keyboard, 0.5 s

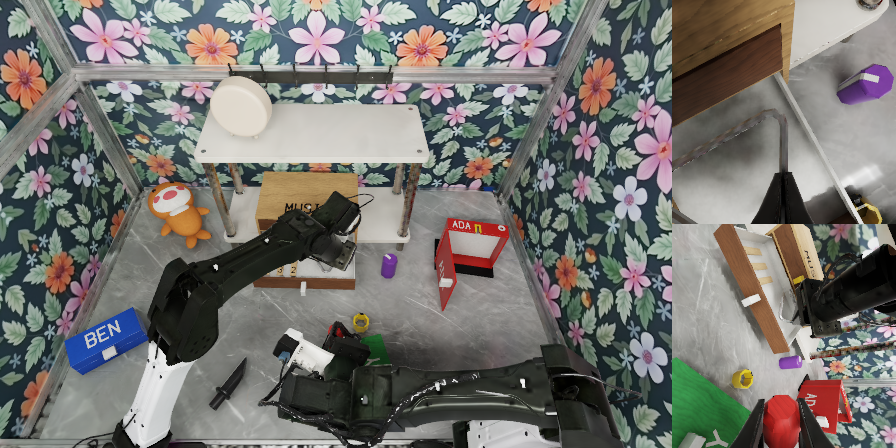R 5 684 311, -10 41 91, 41 -81 41, 23. L 13 758 545, 25 87 43, 86 0 -50, 5. Camera 883, 1 76 65, 100 -1 0

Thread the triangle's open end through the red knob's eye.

R> x10 L> x5
